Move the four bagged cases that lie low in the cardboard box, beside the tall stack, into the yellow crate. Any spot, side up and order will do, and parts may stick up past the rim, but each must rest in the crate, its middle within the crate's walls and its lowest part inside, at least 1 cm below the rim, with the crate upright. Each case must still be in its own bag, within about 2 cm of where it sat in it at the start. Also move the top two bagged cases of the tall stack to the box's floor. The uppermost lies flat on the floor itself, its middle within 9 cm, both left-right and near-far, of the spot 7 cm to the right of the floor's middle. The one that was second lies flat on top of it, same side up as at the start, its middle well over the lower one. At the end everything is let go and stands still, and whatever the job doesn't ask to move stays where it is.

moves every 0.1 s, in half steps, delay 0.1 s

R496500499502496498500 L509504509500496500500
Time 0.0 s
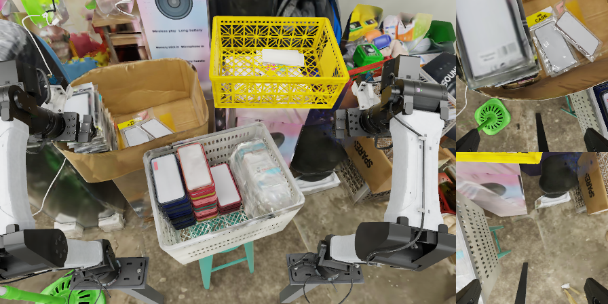C555 R583639362499589546600500502095 L406638360499588548600501501095

R492498499505494497500 L516508518498492500500
R478496497511484493500 L535518541498482502500
R464494495518476490500 L550528562494474501500
R452490493524466485500 L565536586493460503500
R448486495531462482500 L568538603495448503500
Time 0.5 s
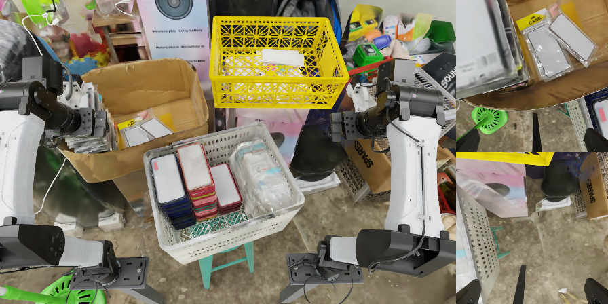C555 R579639361497586550599497511095 L416643367496590543600502506095

R448484499533458480500 L565534612499442506500
R447484503535456479500 L559534613503440508500
R447482505535456479500 L543546609505442511500
R447482507535458479500 L532558605506446513500
R447480507535458479500 L520572602506454515500
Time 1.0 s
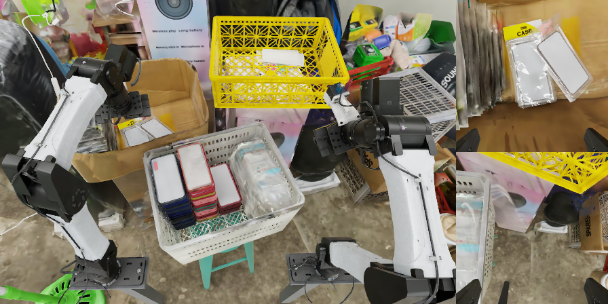C555 R568638359490576564591482536095 L431655391481592535594507532095

R447480507537458479500 L514574601506458517500
R447480507537458479500 L512576599507462519500
R447480505537458479500 L511576594507464521500
R445478506539458479500 L504576573508466527500
R443476506539458479500 L496574554507466533500
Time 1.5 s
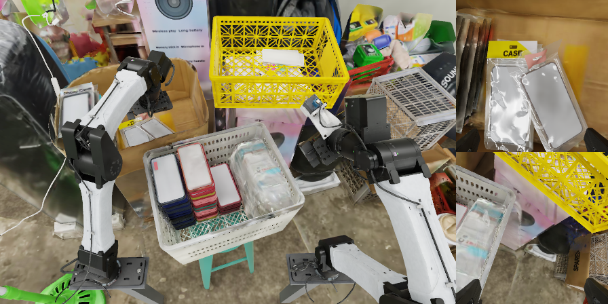C555 R557636358479565573575463555095 L436674412466588532585515551095

R443476504539458479500 L487570533509464540500
R445474504539458481500 L481564524512464542500
R449476505537462483500 L476556513510466542500
R451476503534464485500 L475548509510468542500
R461478505528472488500 L477528507507474533500
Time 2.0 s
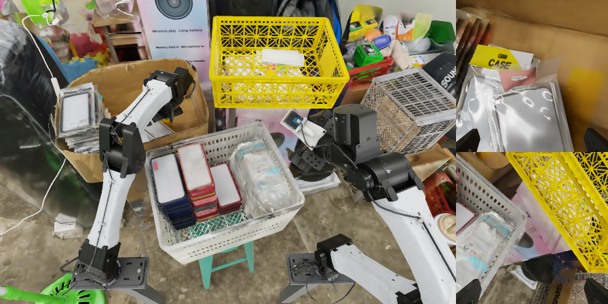C555 R547635358466554577554445563095 L436689419444578528569526567095

R471482504523478491500 L478518497504480529500
R481484503517486496500 L480502487499488524500
R486488502512490498500 L480494481497492520500
R488490500508492501500 L484492482496496516500
R490492501508494501500 L488496482494498513500
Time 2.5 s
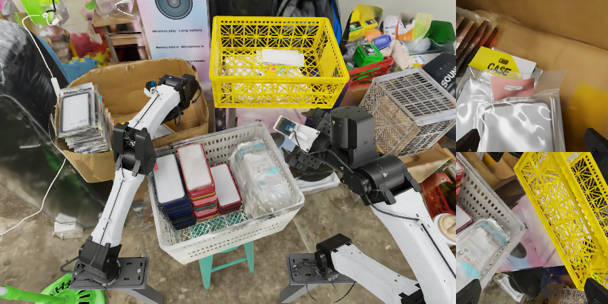C555 R545633358462550578547438562095 L435692421436573526562527574095

R490494501506496501500 L490496482492500513500
R490494499506496501500 L490496484492500513500
R492494499506496503500 L490496484492500513500
R496494501 L490496484494500511500
R496494501 L492498487494500511500
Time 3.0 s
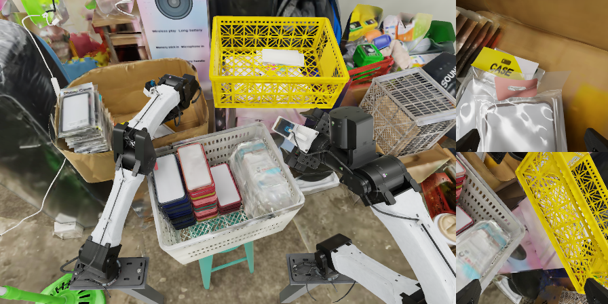C555 R544633358461549578546437562095 L434692421436572526561528574095

R496494501 L492500487494500511500
R496494501 L493490489497500510500
R496496501 L493490489497500510500
R494496501 L493490489497500510500
R496494501 L493490489497500510500
R496494501 L493488489497500510500
R496494501 L493490489497500510500
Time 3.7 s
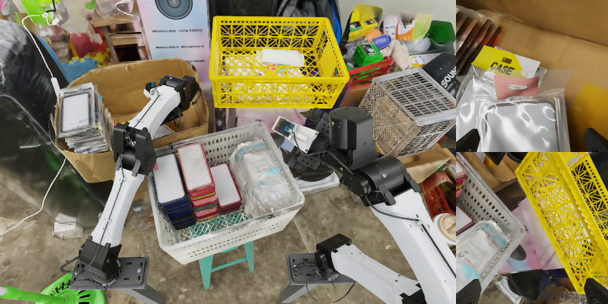C555 R544633358461549578546437562095 L434693420435572525561530574095

R496494501 L495492493497500508500
R496494501 L497494495499500506500
R496494501 L497496495
R496494501 L497502493
R496494501 L497502493
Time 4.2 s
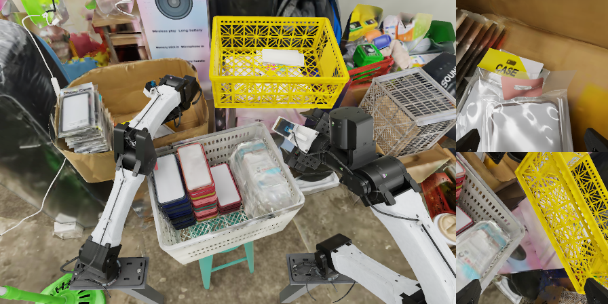C555 R544633358461549578546437562095 L434692419433571524560531574095

R496494501 L499498496
R496494501 L498496498
R496494501 L498496498
R496494501 L498496498
R496494501 L497498495
R496494501 L493498493
R496494501 L491500491
R496494501 L491488491
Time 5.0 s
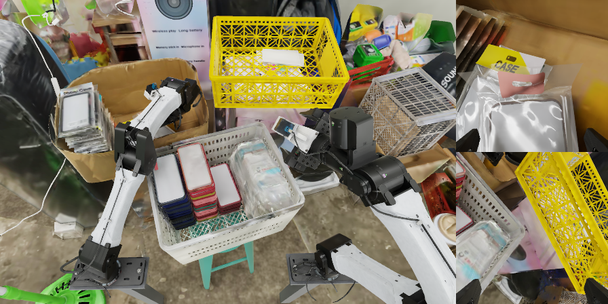C555 R544633358461549578546437562095 L433695418432570522560535572095

R496494501 L492476497508500499500
R496496501 L492472501510500499500
R496496499 L492476503510500499500
L492486503506500499500
L490492501
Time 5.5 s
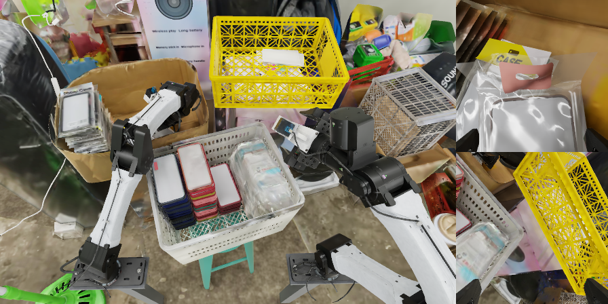C555 R544632358461547579547436561095 L432697416432570522560535572095

L492488503
L492488501
L492486503
L490488503
L490488503
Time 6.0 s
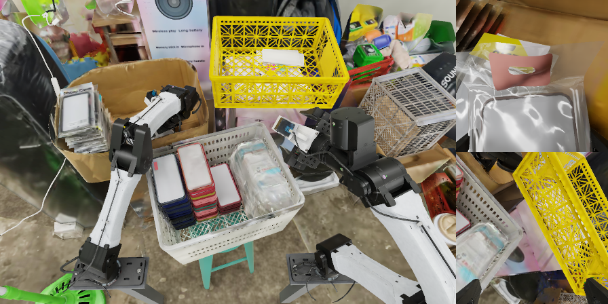C555 R543632358461547579547436561095 L432700416432570522560534572095

L488490502
L488490502
L490490503
L490490503
L490490503
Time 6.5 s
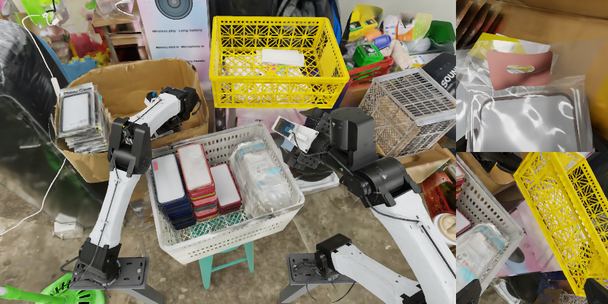C555 R543632358460547579546436561095 L432701416432570524560534572095

L490490503
L490490501
L490488501
L490490501
L490490501
L490490501
L490490501
L490490501
L490490501
L492490501
L496490499
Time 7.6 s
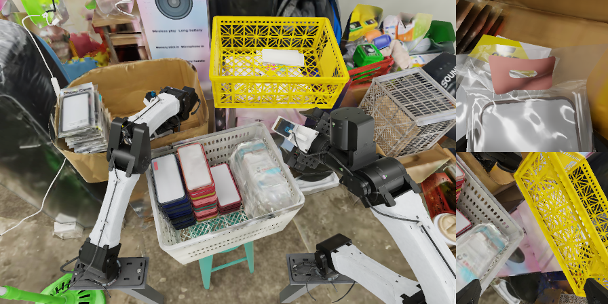C555 R543632358460547579546436561095 L431700416432570524560533573095

L498490500
L498490500
L498490500
L498490498
L498490500
L498492500
L498492498
L498492500
L498492500
L498492498
L498492498
L498492498500500500479
L498492500500500500479
L500494500500498500488
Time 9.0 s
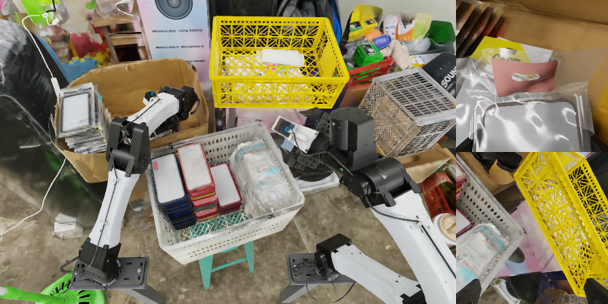C555 R543632358460547579546436561095 L431700416432569524560533573083

L500496498500498500491
L500494498500498500491
L500496498500498500491
L500490500
L500484500
L502466502500502498490
L499452504501504496490
L497430506503512490490
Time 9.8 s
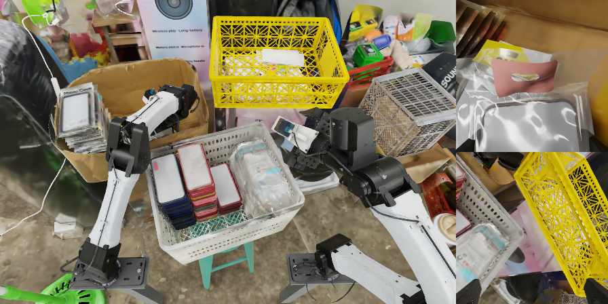C555 R543632358460547579546436561095 L431698417432569525560533573083

L495404509508520485490
R494500499502496498480 L495384509513532478490
R486500498505494497480 L496382514516540474490
R466500495511484491489 L504400515514548472490
R452498493518476488500 L514420518512554473490
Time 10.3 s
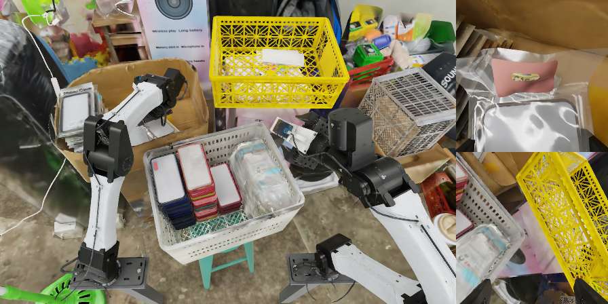C555 R540633357457547577543435563075 L428677416445574538574521564083

R438494493526470486500 L522442513509558477490
R430490494533466482500 L529450512507560479490
R426486494537464481500 L533448511509562479490
R426482496539464481500 L535440513511562479490
R426480498539466483500 L542434504513562480490
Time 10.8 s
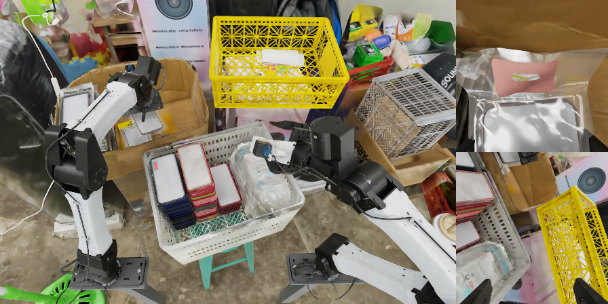C555 R525633353441539570519422560075 L428667414469579553592510538083

R423484499539466483500 L551426497513564478490
R421488499537464481500 L572420478515564478490
R422488497539464481500 L588412466515564478490
R418486494539460483500 L606416448515560478490
R415486490539456483500 L620420438511558477490
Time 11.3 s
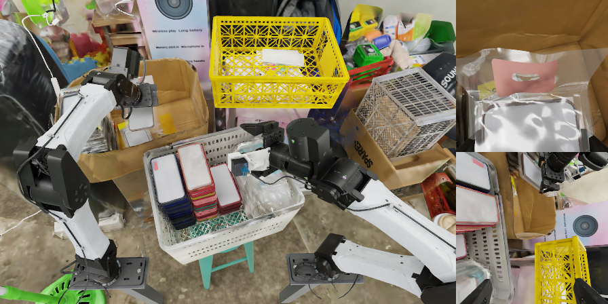C555 R509634352429535561494411545075 L436652408497576565600497507083

R415482488538456485500 L632444422503556476490
R411480485538454485500 L637460414496556473490
R411472483540454486500 L636474406490552472490
R411462485540454489500 L637480400488552470490
R412464492537460493500 L631482403488548470490
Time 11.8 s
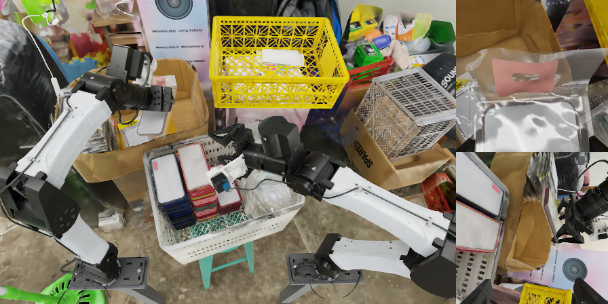C555 R492636350418536545472407523075 L459643391527575561596484477083

R413474498531466494500 L620480410488544472490
R412488510523476497500 L592480434489532476490
R412496520516484498500 L571484453493524479490
R422496525512492502500 L546486474496516483490
R432492527509496505500 L533486484498510486490
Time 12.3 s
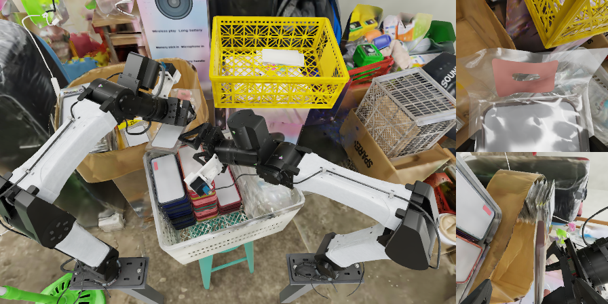C555 R475639351414537535463407507075 L473641379544575549588473462083

R450484523509500507500 L526486489499508490490
R465478521507502507500 L523488493499508490490
R480474515507502507500 L523488493501508490490
R488474514505504507500 L523486495501508490490
R492478511503504505500 L523488495501506490490
